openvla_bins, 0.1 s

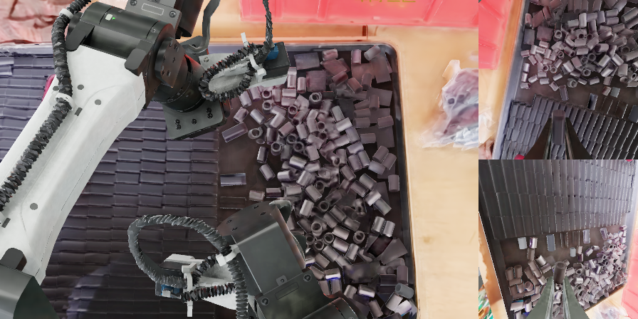R 16 114 685, -19 -12 97, 6 -99 -11, 11. L -27 -66 735, 34 14 93, 24 94 -23, 15. Camera 787, -5 -30 -95

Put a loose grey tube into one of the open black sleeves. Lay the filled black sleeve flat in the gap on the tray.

130 117 130 141 126 126 0 125 124 124 129 127 125 0
